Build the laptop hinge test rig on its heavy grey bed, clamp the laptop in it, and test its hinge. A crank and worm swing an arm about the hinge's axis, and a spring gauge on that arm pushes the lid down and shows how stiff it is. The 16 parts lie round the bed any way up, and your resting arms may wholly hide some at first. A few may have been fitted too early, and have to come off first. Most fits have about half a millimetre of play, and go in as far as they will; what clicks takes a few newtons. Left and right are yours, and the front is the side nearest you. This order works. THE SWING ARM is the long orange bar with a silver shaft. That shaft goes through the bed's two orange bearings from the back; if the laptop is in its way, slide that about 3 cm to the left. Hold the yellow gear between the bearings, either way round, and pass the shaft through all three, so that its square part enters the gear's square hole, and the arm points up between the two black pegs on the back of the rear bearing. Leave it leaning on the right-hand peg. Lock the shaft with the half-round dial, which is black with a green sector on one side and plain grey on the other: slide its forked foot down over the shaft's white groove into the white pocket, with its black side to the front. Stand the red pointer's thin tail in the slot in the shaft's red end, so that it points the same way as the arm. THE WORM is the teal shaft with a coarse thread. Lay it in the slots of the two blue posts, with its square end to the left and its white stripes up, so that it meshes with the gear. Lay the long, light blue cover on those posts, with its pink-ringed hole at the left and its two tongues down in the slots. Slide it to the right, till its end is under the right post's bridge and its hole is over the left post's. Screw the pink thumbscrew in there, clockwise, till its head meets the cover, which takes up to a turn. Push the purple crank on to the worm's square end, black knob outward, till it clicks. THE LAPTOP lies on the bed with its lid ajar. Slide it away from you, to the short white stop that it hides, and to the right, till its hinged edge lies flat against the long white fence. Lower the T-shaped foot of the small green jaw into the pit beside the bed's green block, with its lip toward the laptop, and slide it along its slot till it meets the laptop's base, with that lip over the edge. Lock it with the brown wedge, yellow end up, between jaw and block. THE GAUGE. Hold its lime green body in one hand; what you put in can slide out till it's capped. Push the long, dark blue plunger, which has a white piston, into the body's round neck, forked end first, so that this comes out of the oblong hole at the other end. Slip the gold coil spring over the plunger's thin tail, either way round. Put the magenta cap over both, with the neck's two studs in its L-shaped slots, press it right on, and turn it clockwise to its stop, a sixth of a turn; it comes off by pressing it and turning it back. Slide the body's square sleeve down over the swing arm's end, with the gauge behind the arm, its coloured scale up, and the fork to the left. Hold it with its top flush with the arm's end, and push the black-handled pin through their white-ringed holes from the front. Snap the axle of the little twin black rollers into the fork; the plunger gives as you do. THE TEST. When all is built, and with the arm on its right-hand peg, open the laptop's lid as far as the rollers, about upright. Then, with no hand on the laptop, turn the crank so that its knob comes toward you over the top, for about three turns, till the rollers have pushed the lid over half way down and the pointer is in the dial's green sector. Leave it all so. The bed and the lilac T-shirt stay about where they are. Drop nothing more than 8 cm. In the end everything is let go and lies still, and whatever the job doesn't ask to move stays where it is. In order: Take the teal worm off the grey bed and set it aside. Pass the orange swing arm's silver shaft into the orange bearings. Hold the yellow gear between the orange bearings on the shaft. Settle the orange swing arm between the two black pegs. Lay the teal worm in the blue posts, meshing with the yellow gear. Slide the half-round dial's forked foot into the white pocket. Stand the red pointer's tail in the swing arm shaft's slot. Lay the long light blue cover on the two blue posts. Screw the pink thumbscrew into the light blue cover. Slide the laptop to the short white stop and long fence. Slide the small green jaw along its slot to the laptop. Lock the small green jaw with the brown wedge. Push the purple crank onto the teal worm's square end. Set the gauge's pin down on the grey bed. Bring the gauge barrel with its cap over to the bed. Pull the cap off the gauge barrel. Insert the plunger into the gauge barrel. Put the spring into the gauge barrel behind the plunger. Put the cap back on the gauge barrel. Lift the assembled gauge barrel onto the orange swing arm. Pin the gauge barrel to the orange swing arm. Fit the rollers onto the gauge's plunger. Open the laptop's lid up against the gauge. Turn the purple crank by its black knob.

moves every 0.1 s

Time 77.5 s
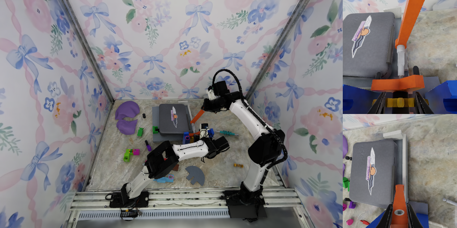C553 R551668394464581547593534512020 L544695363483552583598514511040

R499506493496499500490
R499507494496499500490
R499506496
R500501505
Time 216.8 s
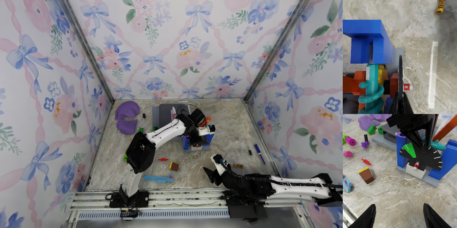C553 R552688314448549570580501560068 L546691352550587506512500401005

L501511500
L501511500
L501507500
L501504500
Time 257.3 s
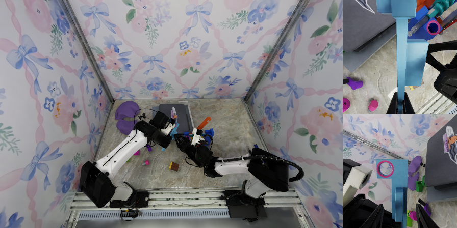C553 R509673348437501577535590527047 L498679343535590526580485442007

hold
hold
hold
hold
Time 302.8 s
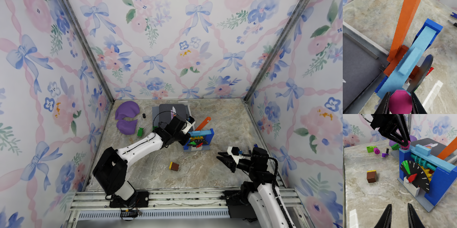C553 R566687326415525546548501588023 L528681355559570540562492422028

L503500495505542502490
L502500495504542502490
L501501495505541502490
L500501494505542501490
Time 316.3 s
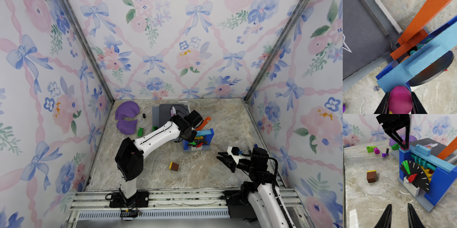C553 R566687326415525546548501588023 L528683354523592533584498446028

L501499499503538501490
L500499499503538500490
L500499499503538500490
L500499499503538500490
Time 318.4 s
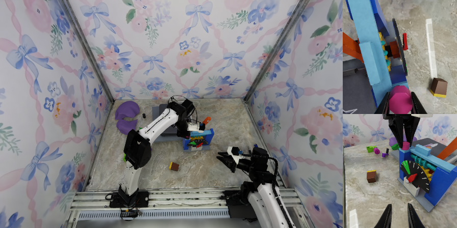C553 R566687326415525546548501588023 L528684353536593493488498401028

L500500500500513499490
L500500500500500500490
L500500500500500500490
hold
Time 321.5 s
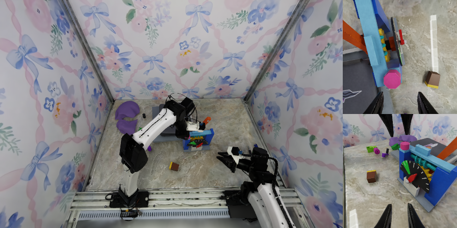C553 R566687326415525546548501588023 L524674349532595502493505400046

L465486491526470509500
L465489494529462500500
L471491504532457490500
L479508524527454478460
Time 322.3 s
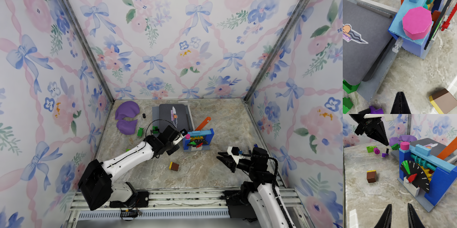C553 R566687326415525546548501588023 L506690347532579553562525425000

L517532562513470454500
L515535554510476461500
L512536546508481467500
L511521535508487476500
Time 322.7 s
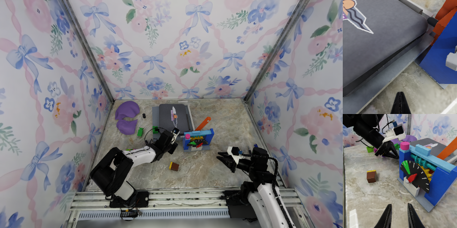C553 R566687326415525546548501588023 L506709359539568562582506443000

L509508527508492483500
L509494520508495488500
L506493516507496492500
L501499511504496495500
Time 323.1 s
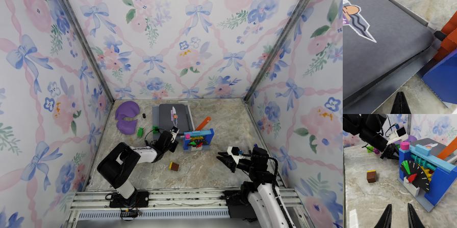C553 R566687326415525546548501588023 L509709363544560567583501445000

L499503508503496497500
L497504507502496498500
L497504506501496499500
L496505505501496499500
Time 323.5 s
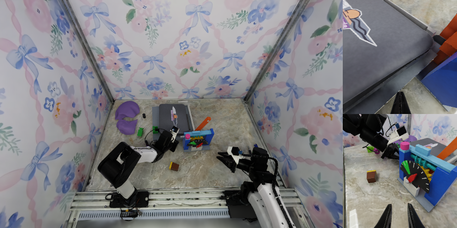C553 R566687326415525546548501588023 L509709364544559568583500445000

L496505505501496499500
L496505504501496499500
L497503503501497500500
L498500503
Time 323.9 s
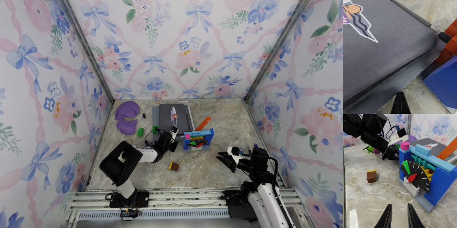C553 R566687326415525546548501588023 L509710364544558568585499447000

L499498503
hold
hold
hold
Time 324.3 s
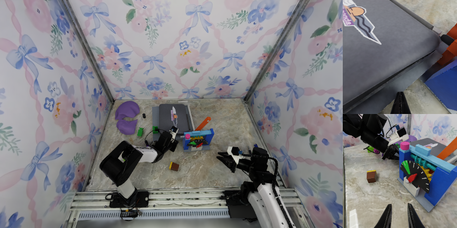C553 R566687326415525546548501588023 L509710365543558570585500448000

L500503500
L500505500
L500506501
L500507501
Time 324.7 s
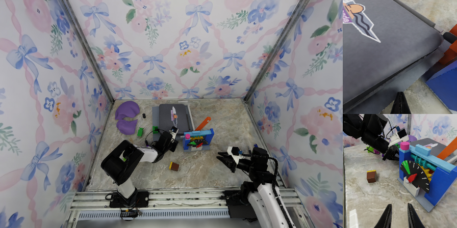C553 R566687326415525546548501588023 L509711365542558569585500448000

L500507501
L500507500
L500507500
L500507500
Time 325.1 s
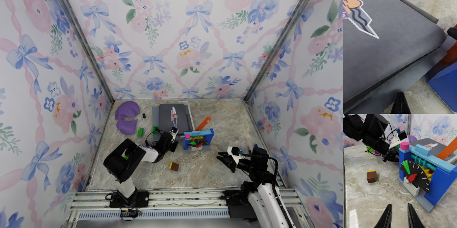C553 R566687326415525546548501588023 L509713365543558569585500448000

L499505500
L500500500
L500500500
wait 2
L499501504
L498502509
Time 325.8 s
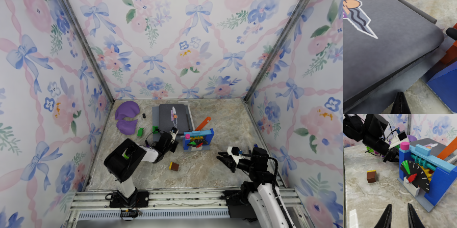C553 R566687326415525546548501588023 L509713365543557569585499447000

L495503514499498502500
L492503519500497503500
L489504523500495504500
L486504528501493505500
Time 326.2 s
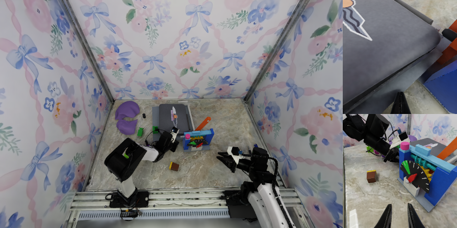C553 R566687326415525546548501588023 L510713365546558567583497445000

L485504531502492505500
L500500500500500500500
L500500500
L495500500
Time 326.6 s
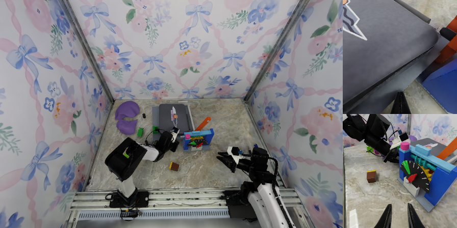C553 R566687326415525546548501588023 L511714365548559565582496443000

L495500500
L495500500
L496500500
L496500500
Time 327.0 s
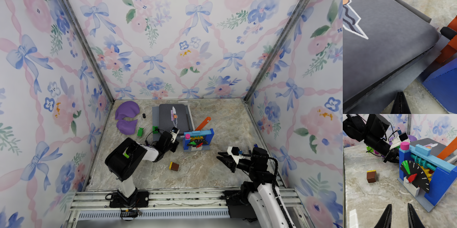C553 R566687326415525546548501588023 L511714365548558566583496444000

L496500500
L497500500
L497499501
L497499501
L498499501
L498498497
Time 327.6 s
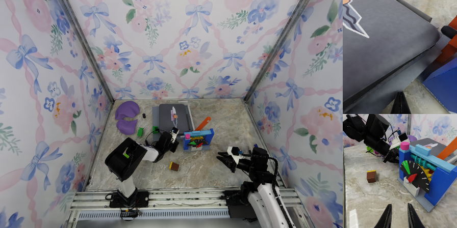C553 R566687326415525546548501588023 L511714365547558566583496444000

L499496494
L499493489499499501500
L503489485
L505481483498502500500
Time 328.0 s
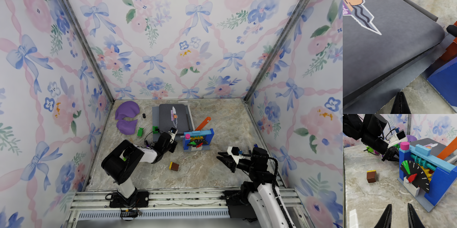C553 R566687326415525546548501588023 L507712363543559569585499448000

L506475482497503500500
L506464484496504501500
L506454487495504501500
L505441493493503502500
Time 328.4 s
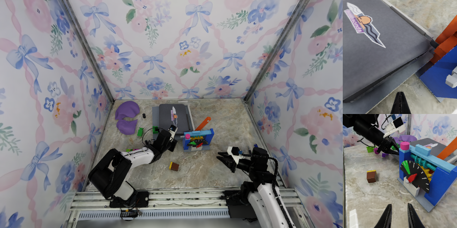C553 R566687326415525546548501588023 L507699361542559569585499448000

L502436494491503502500
L487443504480503505500
L474455510470503507500
L461475522460502504500
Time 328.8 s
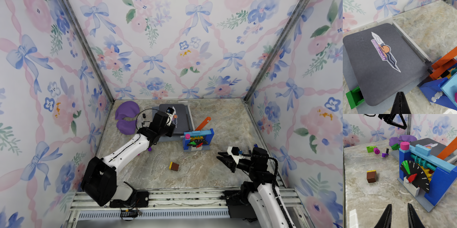C553 R566687326415525546548501588023 L501672372538564567588495453000

L458498523453504501500
L458521525450505494500
L461527527451505487500
L468539523458504482500
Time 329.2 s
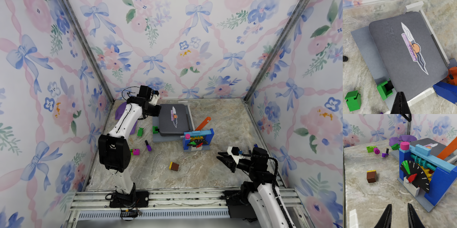C553 R566687326415525546548501588023 L480673392537583542591476467000

L475547520464503479500
L493560502474505482500
L509563495484507485500
L518552488491507488500
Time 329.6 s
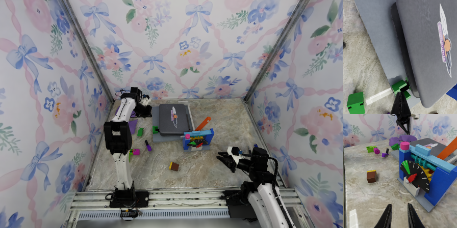C553 R566687326415525546548501588023 L469693396544587522589460480000

L524541493497508490500
L522530499500507491500
L521525500500506492500
L522522498499506492500
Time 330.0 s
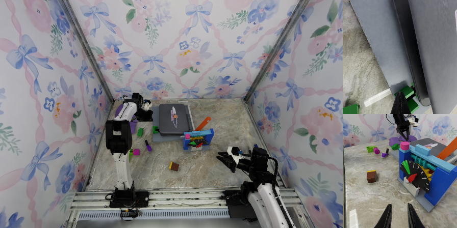C553 R566687326415525546548501588023 L470702396546586522588458478000

L523520496498506492500
L524520495497506493500
L523519494497506493500
L522518494496505493500
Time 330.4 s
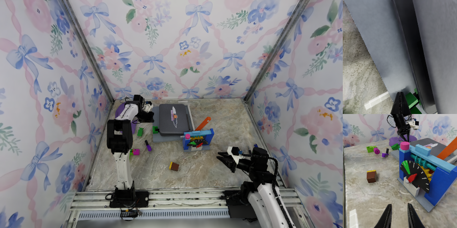C553 R566687326415525546548501588023 L471706397547586522588458477000

L520516493496505493500
L519514493496505493500
L519512492495505493500
L519510491495505493500
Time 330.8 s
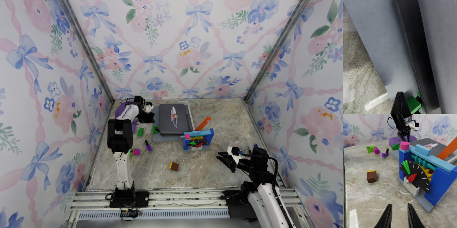C553 R566687326415525546548501588023 L471708397547585522588458476000

L519509491495505493500
L519508491495505493500
L519507491495505493500
L519507491495505493500
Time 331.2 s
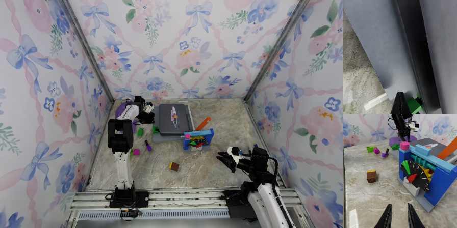C553 R566687326415525546548501588023 L472709397548585521587457476000

L517506492496504494500
L512502494497503495500
L506498496499502497500
L501498498
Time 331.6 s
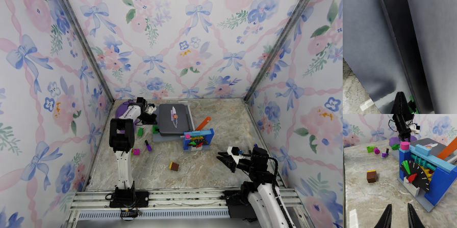C553 R566687326415525546548501588023 L476710395553583517584452474000

L500499499
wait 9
L500502501
L500504501
L501505502
L502507502
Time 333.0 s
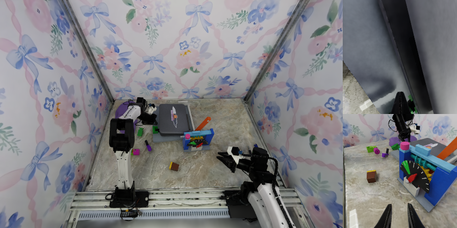C553 R566687326415525546548501588023 L477710395553583517584451474000

L502509502
L503511502500500500500
L504512501
L504512501
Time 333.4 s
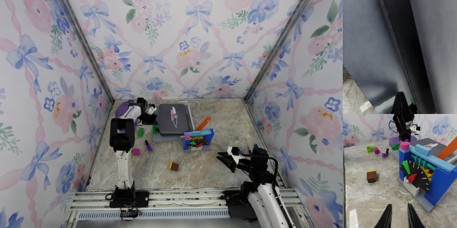C553 R566687326415525546548501588023 L477712396553583517584452474000

L505512500
L505512500
L504511499
L503509499
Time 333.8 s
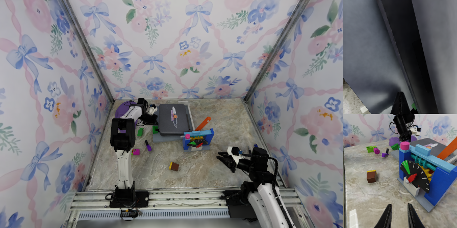C553 R566687326415525546548501588023 L478713396554583517583452473000

L502508498
L500500500500500500500
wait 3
L506501499499500500500
L511502499498500499500
L519501498498501498500
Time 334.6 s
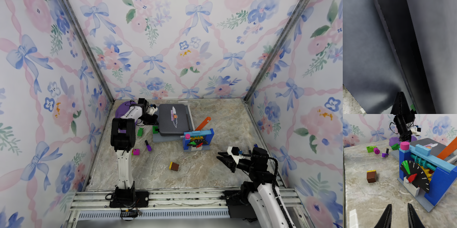C553 R566687326415525546548501588023 L479713396554583517583452472000

L526500498497502496500
L527500498497502496500
L531499498497503494500
L533499499499503494500
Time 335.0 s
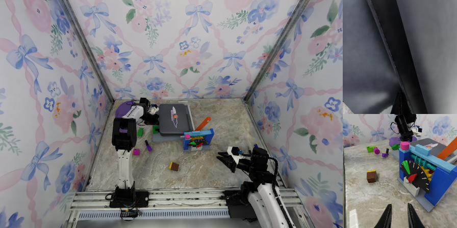C553 R566687326415525546548501588023 L480713396553583515583451474000

L536499499500503494500
L537499499500504494500
L537499500500504494500
L540498499500505493500
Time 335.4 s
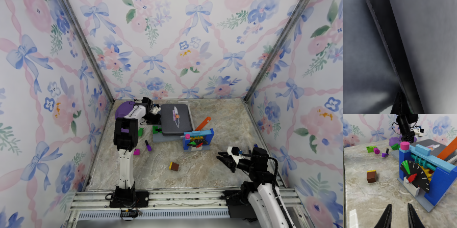C553 R566687326415525546548501588023 L484713397553583515583451474000

L543497496500506492500
L545496494499507490500
L547495493499507489500
L552494491499509488500
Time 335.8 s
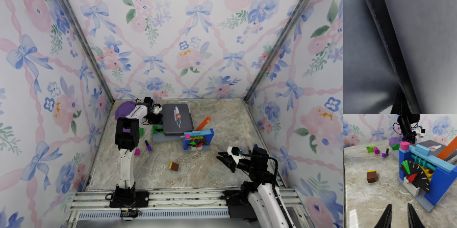C553 R566687326415525546548501588023 L486713397553583514583451475000

L558493489499510486500
L557493489500510486500
L557493489500510486500
L557493489501511486500
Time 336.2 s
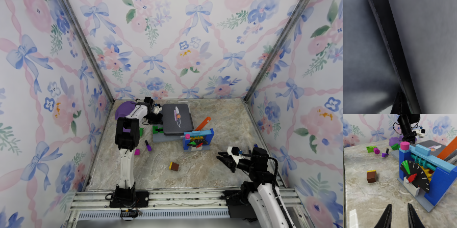C553 R566687326415525546548501588023 L486713397553584514584451477000

L557493489501511486500
L557493489501511486500
L557493489501512486500
L556493489501512486500
L557493489501512486500
L545495491501509489500
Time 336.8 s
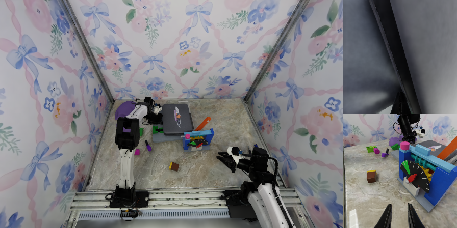C553 R566687326415525546548501588023 L486713397553584514584450477000

L535495494501507491500
L528496495501506493500
L527497495501506493500
L522497496501504494500
L518498497501504495500
L514498498501503496500
L512499498500502497500
L509499499500502498500
L506499499
L504500500500501499500
L501500500500500499500
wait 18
L499499499
L497497498
L493493497
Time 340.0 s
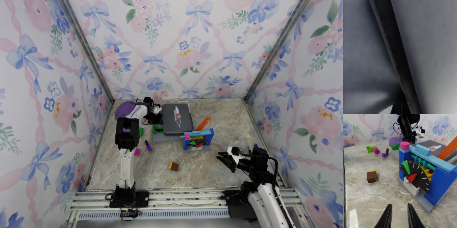C553 R566687326415525546548501588023 L486713397554583514583449477000

L488490495
L487484495
L487479493
L487472494500501503500
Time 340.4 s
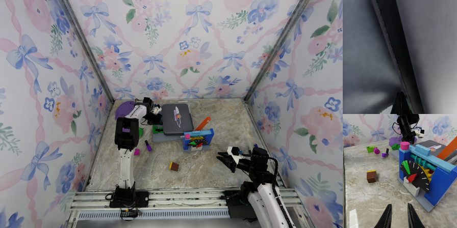C553 R566687326415525546548501588023 L486713396556582511582447478000

L487464496501500503500
L491454499504500504500
L495448500505500504500
L503447492509500506500
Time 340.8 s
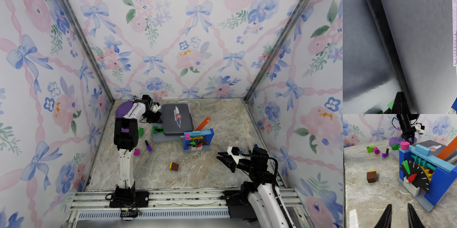C553 R566687326415525546548501588023 L485706396556582511582447478000

L509448485512498508500
L520457472517496509500
L530464468523494510500
L537474462528493508500
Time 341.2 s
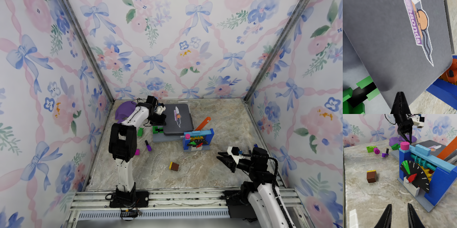C553 R566687326415525546548501588023 L495697382553583518584454471000

L542477465532491505500
L537482473531490500500
L532484483529490497500
L520490498525489495500
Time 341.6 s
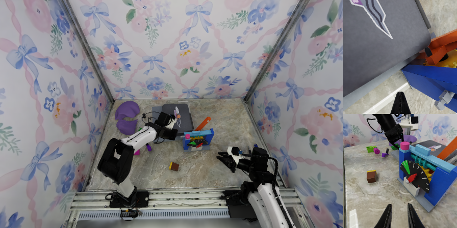C553 R566687326415525546548501588023 L511699362552579532583461460000

L511495506520489496500
L504495515517490497500
L500493520514491497500
L499491521513492498500
